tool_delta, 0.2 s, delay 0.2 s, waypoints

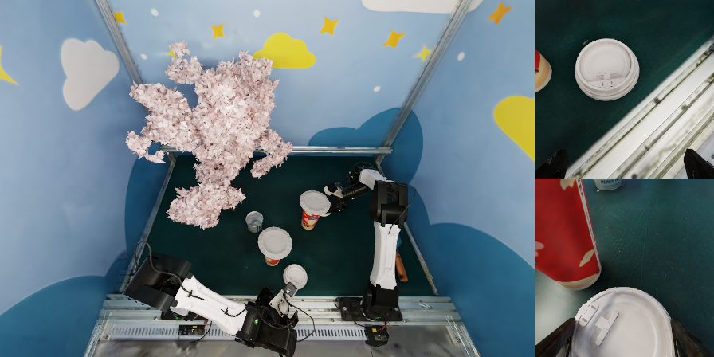R 266 840 541, -84 53 -13, -14 3 99, 72. L 61 823 144, 46 72 51, 74 1 -67, 91. Camera 888, 1 77 64, 100 -1 0

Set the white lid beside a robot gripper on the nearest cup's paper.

R513501493499503499494 L501500501500501500501
